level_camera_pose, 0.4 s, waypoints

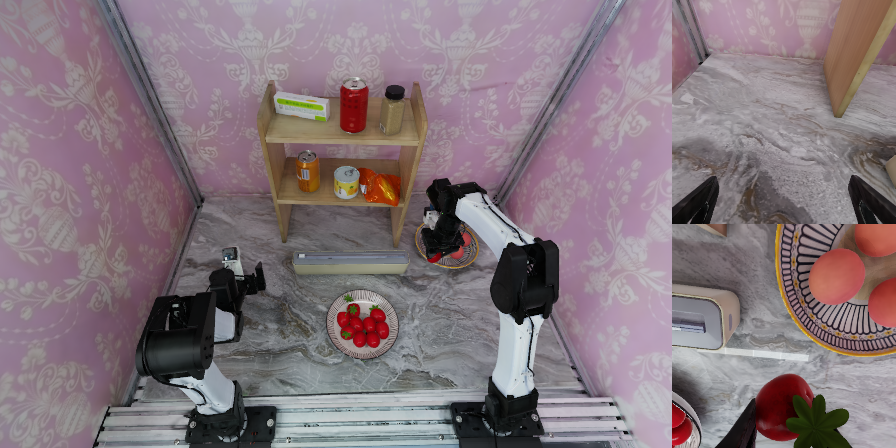R 290 765 537, -1 100 2, 99 1 13, 37. L -270 804 515, -4 36 93, 100 -5 6, 94. Camera 885, 0 76 65, 100 0 0
R572691384499600502599501513037 L433701379496536593600495506094

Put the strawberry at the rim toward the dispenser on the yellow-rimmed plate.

R584694393500600499600500496032
